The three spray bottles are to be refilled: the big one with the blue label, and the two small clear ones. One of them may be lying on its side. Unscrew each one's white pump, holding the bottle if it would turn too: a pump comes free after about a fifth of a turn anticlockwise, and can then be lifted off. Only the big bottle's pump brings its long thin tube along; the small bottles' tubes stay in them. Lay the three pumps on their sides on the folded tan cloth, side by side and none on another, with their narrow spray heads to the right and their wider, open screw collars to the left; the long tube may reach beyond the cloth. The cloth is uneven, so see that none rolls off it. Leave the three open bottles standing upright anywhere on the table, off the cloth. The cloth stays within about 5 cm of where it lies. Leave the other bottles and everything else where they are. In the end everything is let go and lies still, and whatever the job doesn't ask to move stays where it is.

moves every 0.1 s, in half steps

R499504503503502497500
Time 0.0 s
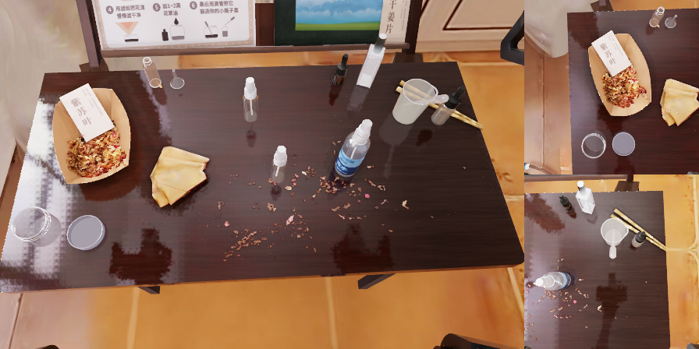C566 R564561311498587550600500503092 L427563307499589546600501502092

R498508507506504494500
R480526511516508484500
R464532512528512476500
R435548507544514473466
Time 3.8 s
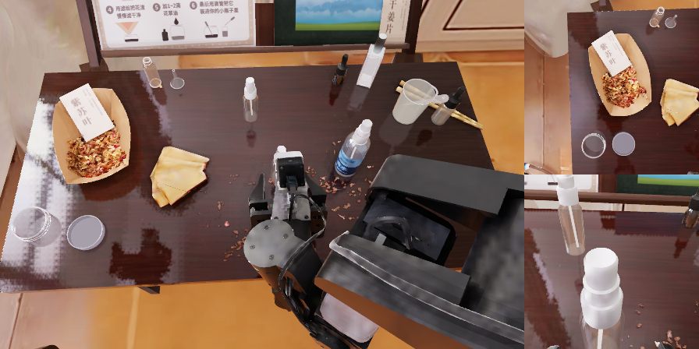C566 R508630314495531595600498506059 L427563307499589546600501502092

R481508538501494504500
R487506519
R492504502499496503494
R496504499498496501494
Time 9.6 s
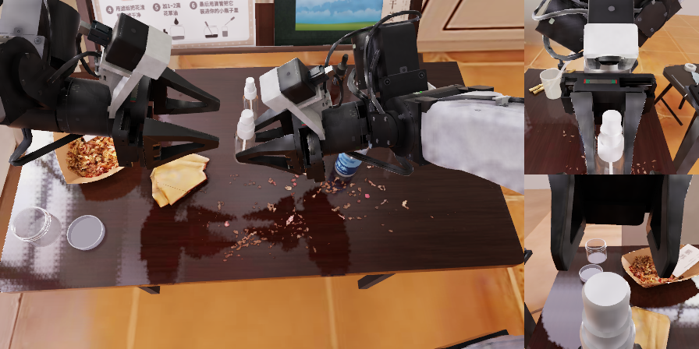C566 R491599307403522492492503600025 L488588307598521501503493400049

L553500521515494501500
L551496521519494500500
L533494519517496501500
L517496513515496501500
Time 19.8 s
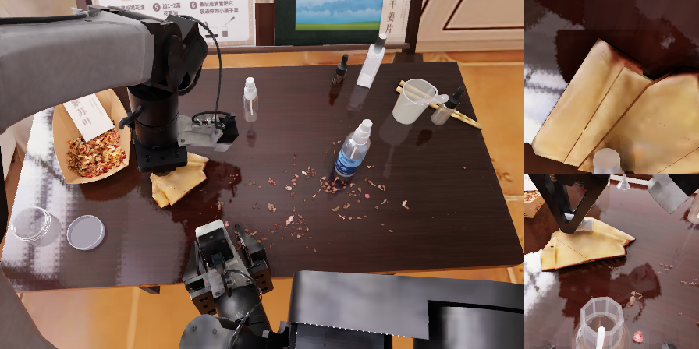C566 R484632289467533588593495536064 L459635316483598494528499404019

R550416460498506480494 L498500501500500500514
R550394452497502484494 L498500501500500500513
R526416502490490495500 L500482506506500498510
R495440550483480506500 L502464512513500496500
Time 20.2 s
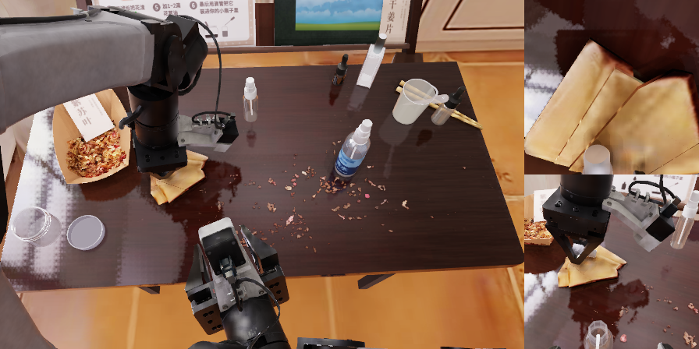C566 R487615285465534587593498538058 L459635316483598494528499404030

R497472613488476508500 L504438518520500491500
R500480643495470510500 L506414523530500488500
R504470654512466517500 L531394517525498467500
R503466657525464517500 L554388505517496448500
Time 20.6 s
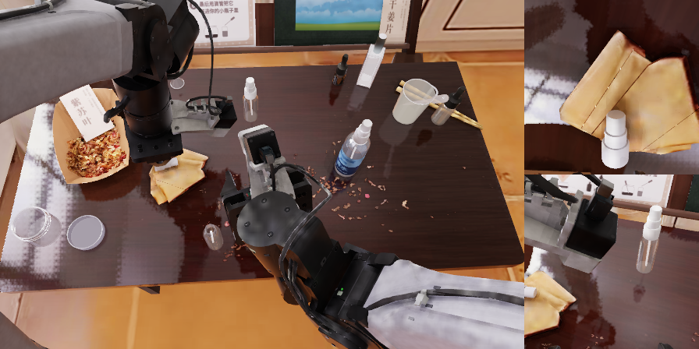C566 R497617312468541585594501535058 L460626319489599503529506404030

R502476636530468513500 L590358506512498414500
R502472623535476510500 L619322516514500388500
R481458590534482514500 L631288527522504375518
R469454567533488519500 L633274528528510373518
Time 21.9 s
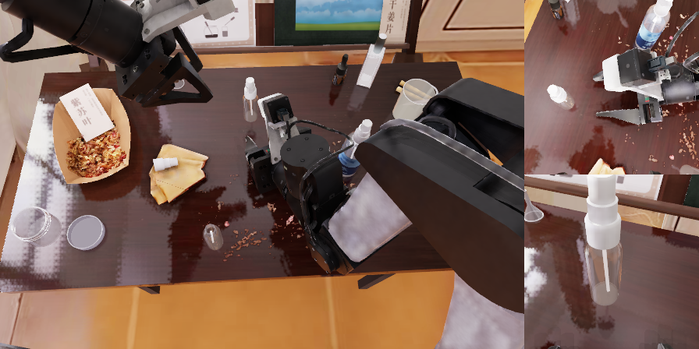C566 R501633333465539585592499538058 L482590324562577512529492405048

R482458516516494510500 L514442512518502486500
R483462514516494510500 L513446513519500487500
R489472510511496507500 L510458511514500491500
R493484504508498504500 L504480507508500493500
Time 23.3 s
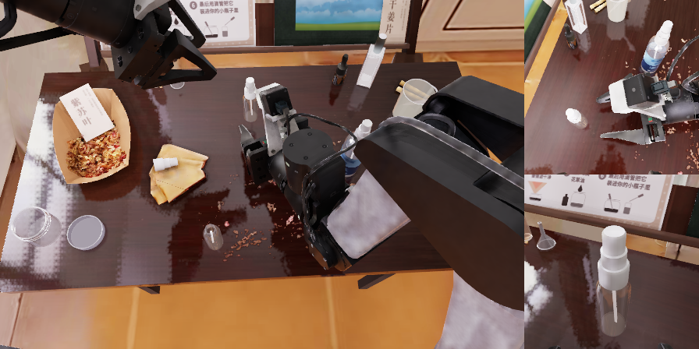C566 R498627335461530587591500541058 L484582326568571519528499404048

L499510498
L499508498
L500506500
hold
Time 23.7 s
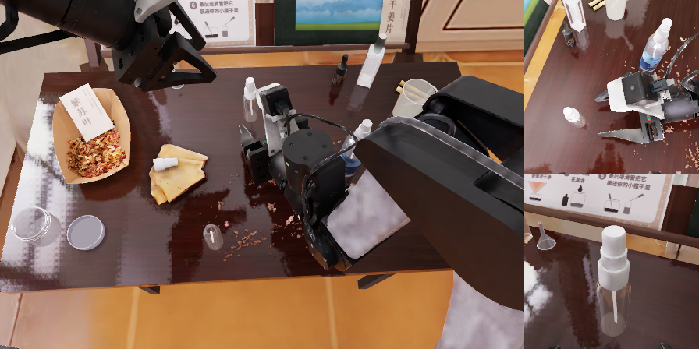C566 R498627335461530587591500541058 L484582326568571519528498404048

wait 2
R496506508497498499500
R493508517495498497500
R484510535
R479512551
R478518556497500499500
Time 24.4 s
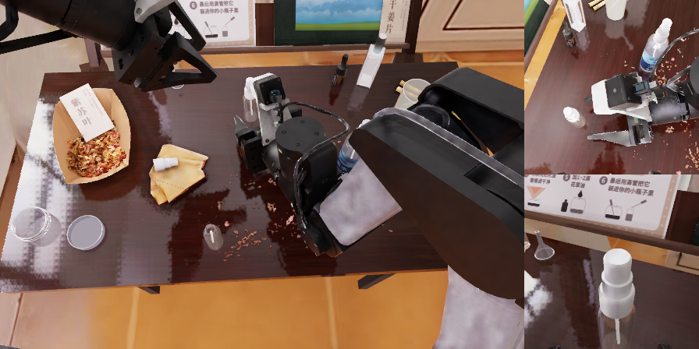C566 R496627339461530587591501541058 L484582326568571519528498404048

R481526550
R488524533
R494516521
R499508511499500498494
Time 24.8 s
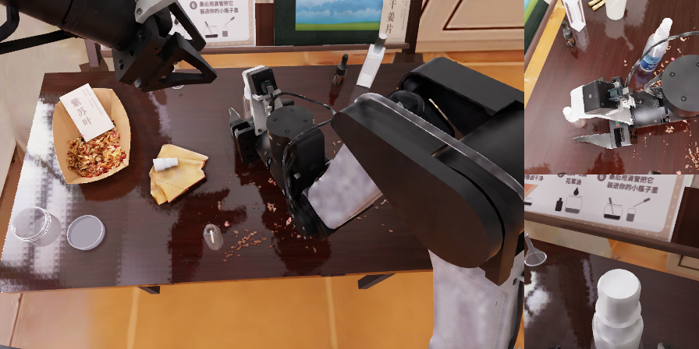C566 R494629345461531587591501541057 L484583326568571518528498404048

R499504509499500498494
R499504509499500498485
R499500509500500500488
R499500509500500500494
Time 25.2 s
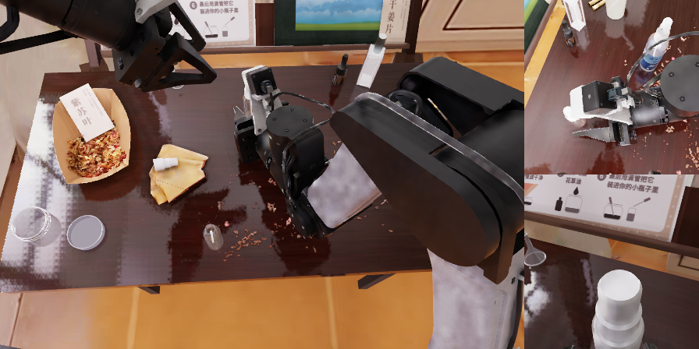C566 R493629345461531587591501541041 L483583326568571518528498404048

R500502506
R501506504
R503506501
R500504500499500498494
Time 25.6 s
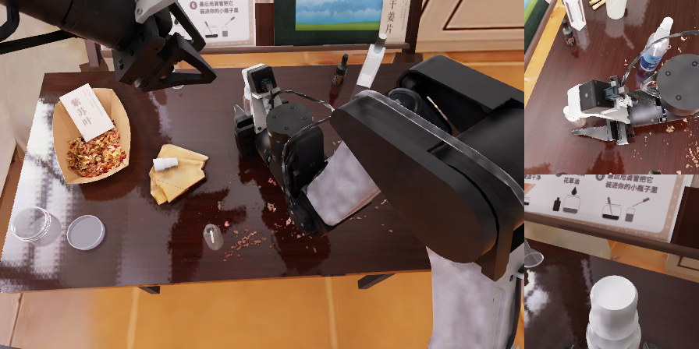C566 R494630346461531587591500541040 L483583326567571518528498404048

R500500500500500500494
hold
hold
hold
hold
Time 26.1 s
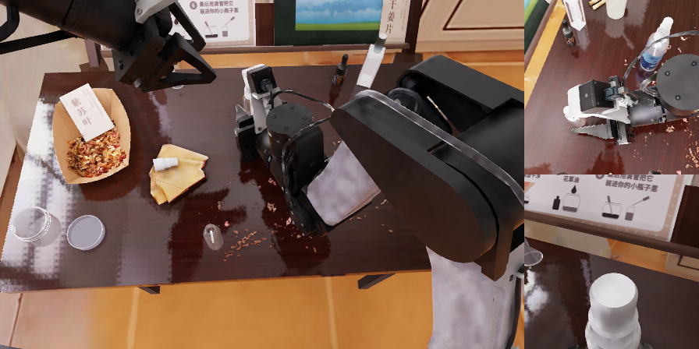C566 R494630346461531587591500541036 L483583326567571518528498404048

R500498500500500500480
R500498500500500500480
R500498500500500500489
R500498500500500500492
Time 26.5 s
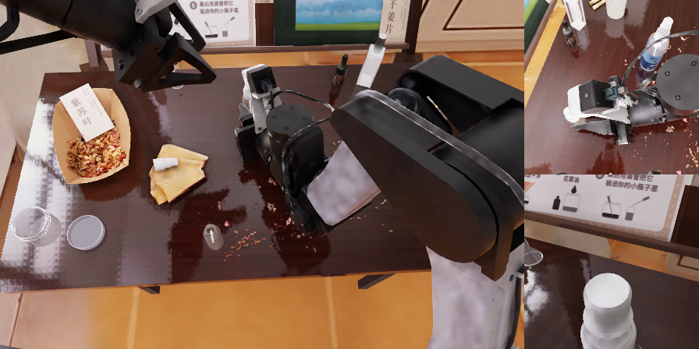C566 R494630346461531587591500541024 L483583326567571518528498404048

R500498500500500500492
R500500500500500500492
R499502496497496497490
R498504492491494492490
R495492464477468476490
R491482434464442461490
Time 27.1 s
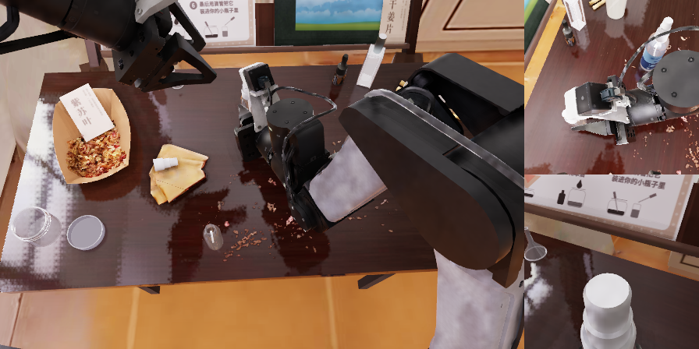C566 R493629345458537583588497547024 L483583326567571518528498404048

R487452403460408461490 L499498498
R482432382462382466490 L499498496500502500500
R480416382469374483490 L503482476496528476500
R480410380475372500490 L508464455495554453500
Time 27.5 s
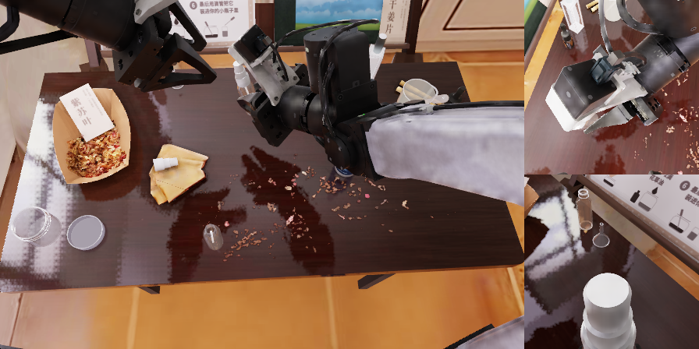C566 R493613338432553551557493582024 L483583326571569515523497403048

R482406382480378521490 L498442467508558422500
R485398385483386539490 L489420480521550398500
R486396399491402556490 L491430492525528401500
R489406415494418565490 L498442507525508414500
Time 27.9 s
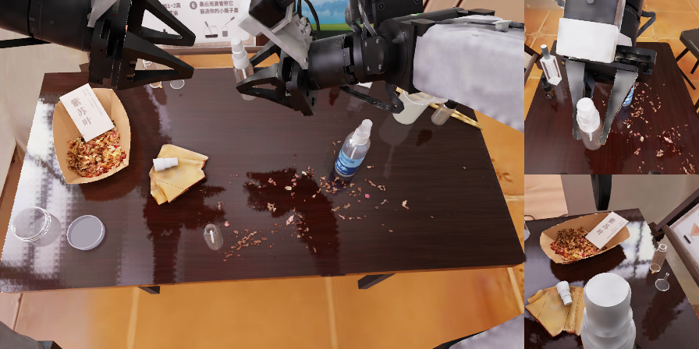C566 R492598332412544516516497599024 L479581326591542501503497400048

R492444431490442554490 L523460499514500445500
R495462451490464541490 L541476495504498473500
R496478468491480524490 L534468489504500488500
R498488480492490513490 L524452482506502492500
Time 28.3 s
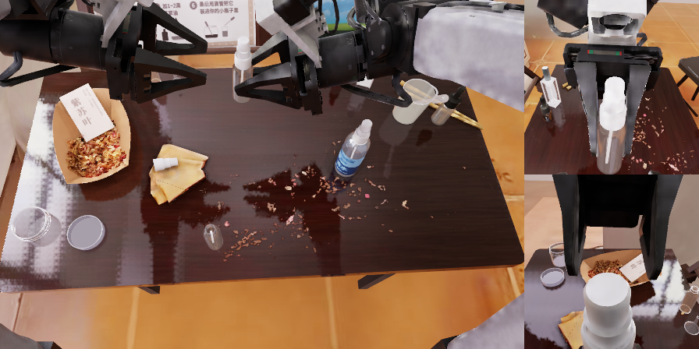C566 R491592326403526496495498600024 L483583326597526503504497400048

R499494485492494507490 L510452484506502492500
R500498487491496505490 L505462484501502491500
R500498487489496506490 L504466486499502492500
R500498487489496506490 L504466486499502492500
R500498487489496506490 L504466486499502492500
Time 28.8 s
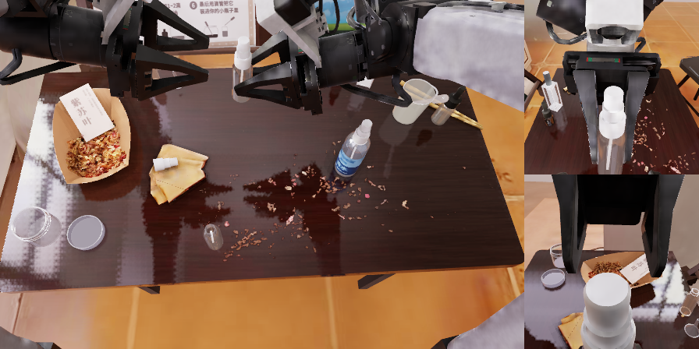C566 R491591326403525495494498600024 L483582326597526503503499400048

R500498487489496506490 L504466486499502492500
R501500489490496503490 L502468487500502494500
R501502491490498503490 L503470489503500495500
R500502494494498502490 L502476493
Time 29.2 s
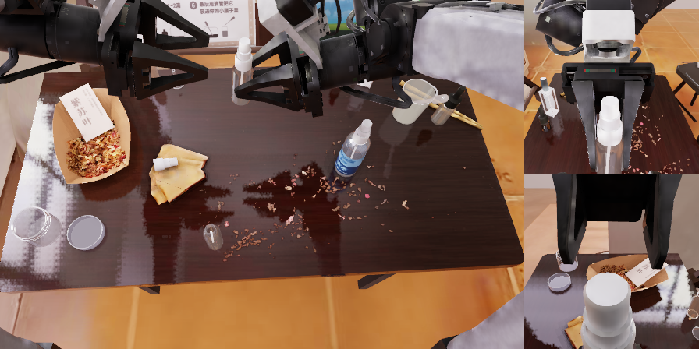C566 R491591325403523493493501600024 L484579325597523502503498400048

L501484496
hold
L501510502
L499510504
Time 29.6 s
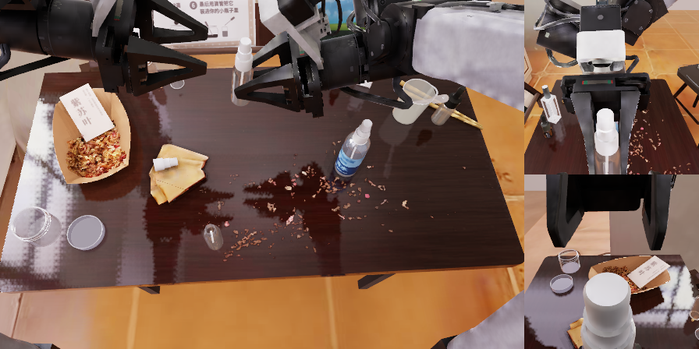C566 R491591325403522492493502600024 L484577324597522503503500400048

L499510504
L499510504
L501510504
L499510503
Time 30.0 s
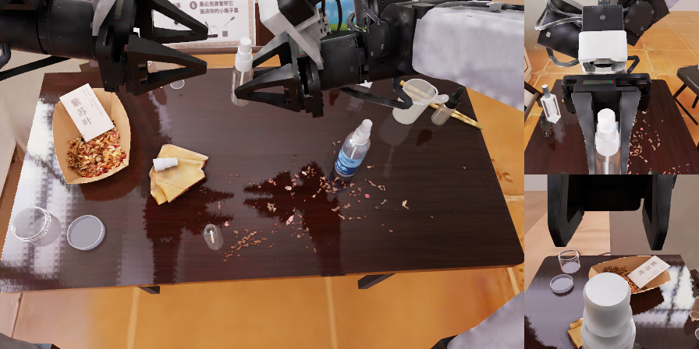C566 R491591325403522492493502600024 L484577324597522503503499400048

L501510502
L500510500
L500508500
L500506500
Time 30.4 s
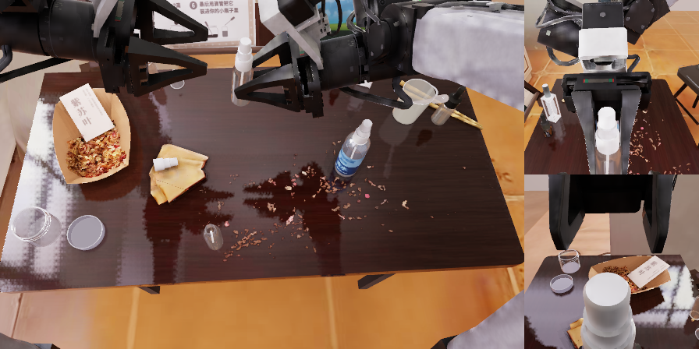C566 R491591325403522492493502600024 L484577324597522503503499400048

L501506502
L501506502
L500506500
L500504500
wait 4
L511502513
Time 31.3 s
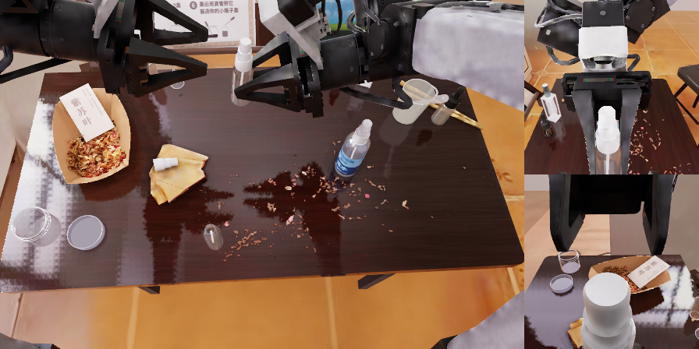C566 R491591325403522492493502600024 L484577324597522503503499400048

L521502525502498499500
L536504526
L547504522504496499500
L549500515506496500500
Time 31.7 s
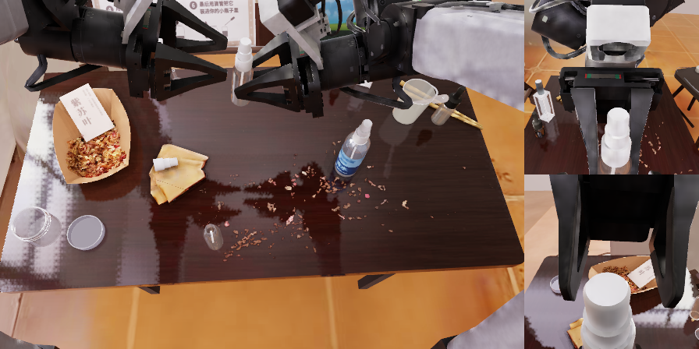C566 R491591325403522492493502600024 L490583326597522501502493400048

L547486510513496500500
L531472505516496499500
L516468497515498499500
L504468499515498499496
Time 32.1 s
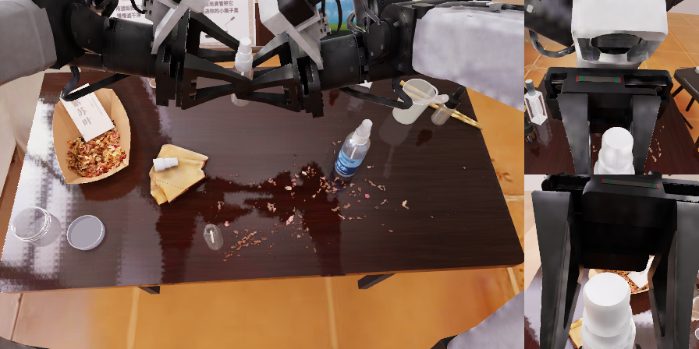C566 R491591325403522492493502600024 L495585326597523501502492400047

L500468500513498500500
L499470498513498500488
L499470498513498500490
L499468498515500499494
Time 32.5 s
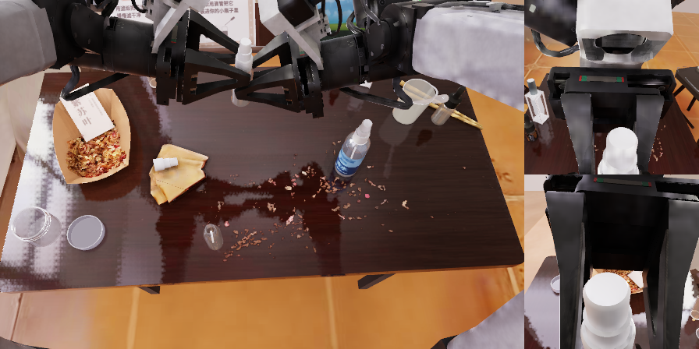C566 R491591325403522492492502600024 L495585326597523501503493400036

L499468496512500498500
L499470496512500498500
L499476498510500497500
L500488500506500498495
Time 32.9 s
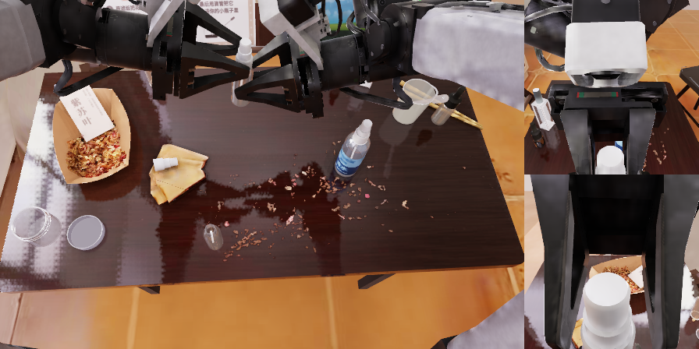C566 R491591325403522492492502600024 L495581325597523503503498400034

L501500502502500499495
L501506502
L500506500
L500506500
L500506500
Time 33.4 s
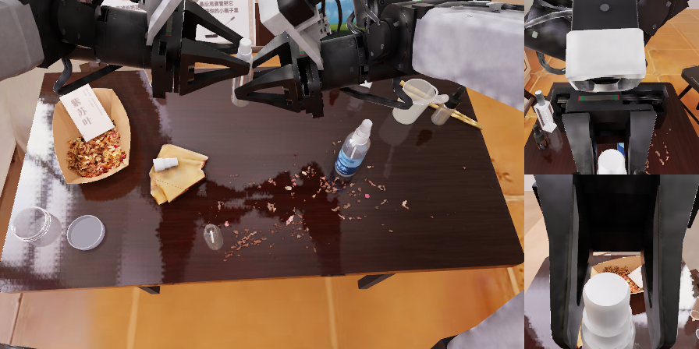C566 R491591325403522492492502600024 L495581326597523503503499400031

R501500502 L500504500497500499479
L501504502497500499479
R498488520503516501490 L502492518502486499489
R497476535503530503490 L500480534508474498492
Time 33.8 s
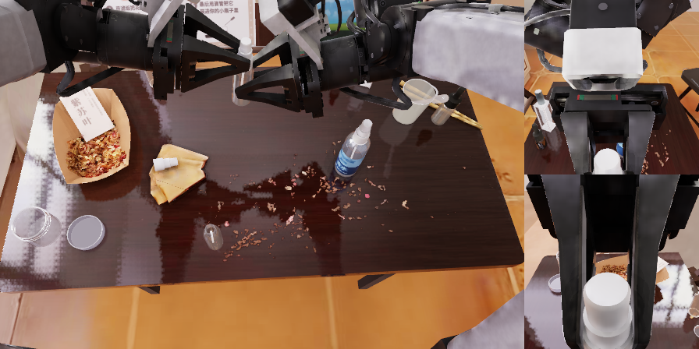C566 R491593326403522495495504600024 L495582326597522505506497400019

R500466540502556508490 L495472537509446495492
R509444546508580510490 L490452539515426493492
R514446542507592508490 L484452535517414494490
R520450548508600506490 L478454541518408496490
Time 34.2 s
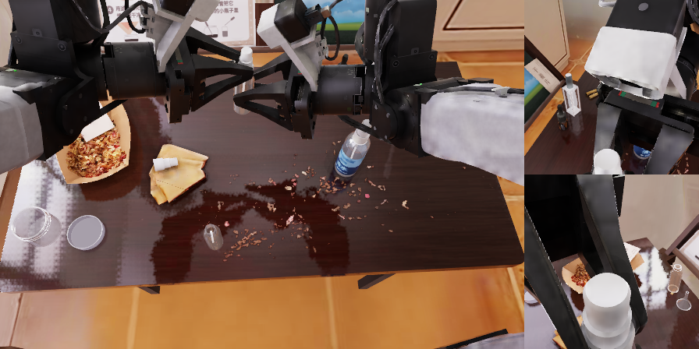C566 R491595325405525517520509598024 L495584325593524528529496404019

R524460547506600504490 L473464540516408499490
R526470542503598503490 L470474537515410499490
R518468530506572504490 L481474525515434499490
R512466517510548505490 L492472515515456499490
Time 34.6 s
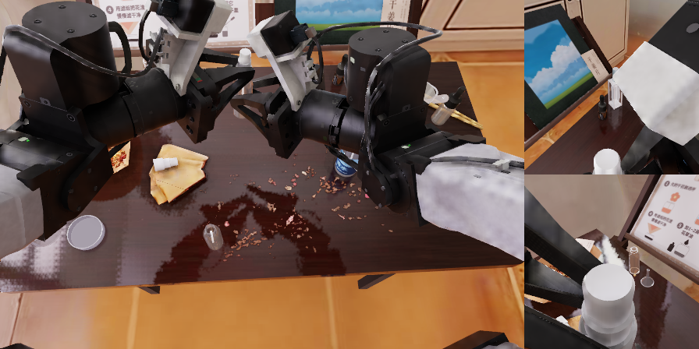C566 R491597325420532551556510582024 L495585326575526561563501422019

R507458515515528508490 L497472509512478498490
R504454511518514509490 L499474504508490499490
R502454512521510512490 L499462504508496498490
R501460510521508512490 L499452503506496498490
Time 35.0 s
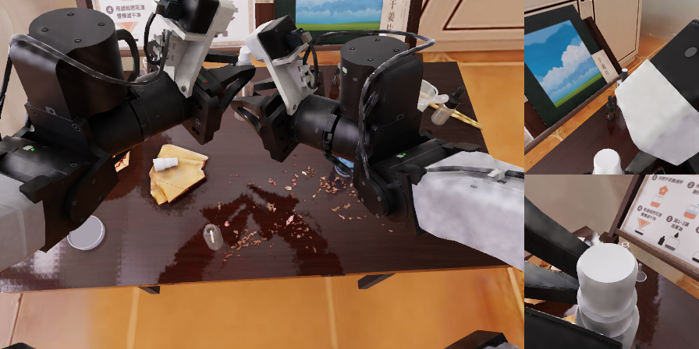C566 R492598325423533555560510579024 L495584326572526564566502425018

R501466510520508510490 L501448504508496498490
R501472510516508510490 L502442508511496496490
R501472508513506508490 L501448510511496496490
R500476506513506508490 L497454511510494497490
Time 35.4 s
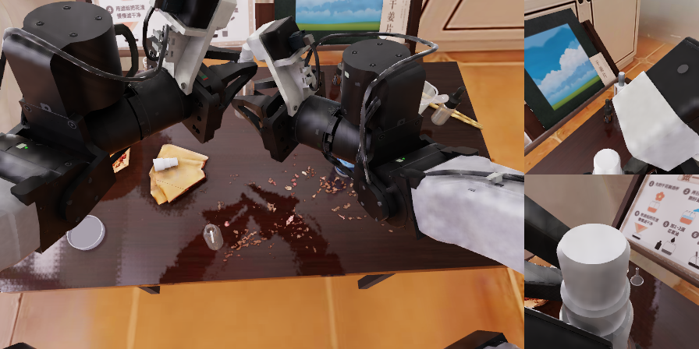C566 R492597326423531556561509579024 L495582325572526564566502425018

R500476506511506509490 L497456511510494499490
R500476506511506507490 L497456511510494499490
R500474506511506507490 L497456511512494498490
R500474506513506506490 L496456514512494498490
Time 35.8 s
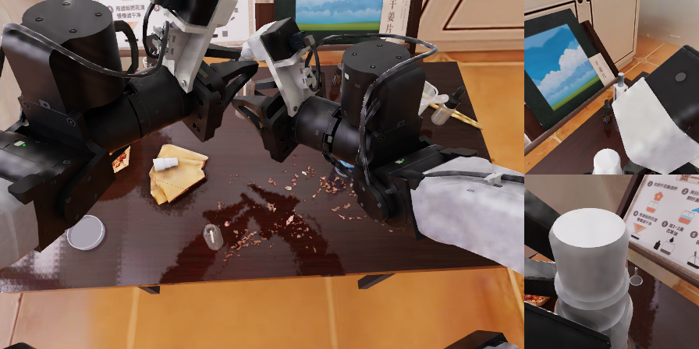C566 R492598326423531557561509578024 L496582325573526564566501425018

R499474504511504507490 L496462512512494498490
R499476504511502507490 L497476509508496499490
R499476504508502506490 L496492506
R499482503508500504490 L497498505
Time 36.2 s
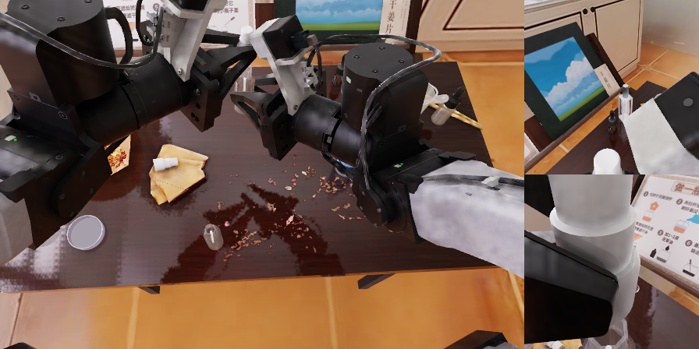C566 R492596327424527559563507578024 L495577326572523566567504426018

R500490500
R499494498
hold
hold
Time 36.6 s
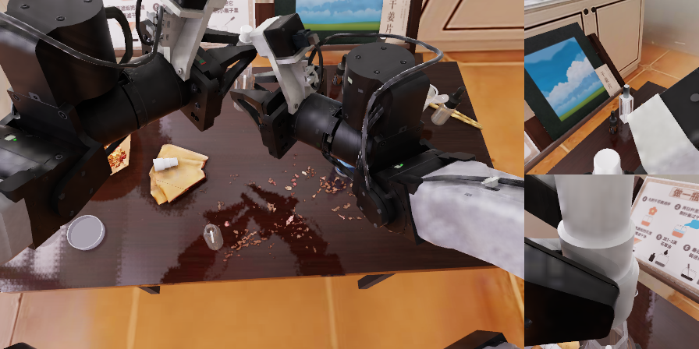C566 R492595327424525560563507578024 L495577326572523566567504426018

hold
R515512499492516496490 L491518499494498508490
R527528500484532495490 L484536495487494517490
R556556484476566491490 L457576478470490543490
R582584473468592487490 L434612460457486567490
